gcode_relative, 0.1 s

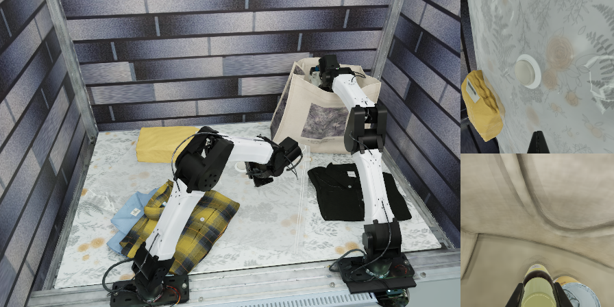R 624 -295 156, 62 6 -79, 8 -100 -1, 25. L 364 -11 72, 69 26 -67, -64 -23 -74, 0. Camera -498 152 874, 76 -9 -64, -11 -99 0

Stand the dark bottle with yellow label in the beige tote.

T1 G91 G1 X0.1 Y0.0 Z-0.3 A0.0 B0.0 C0.0 S0.0
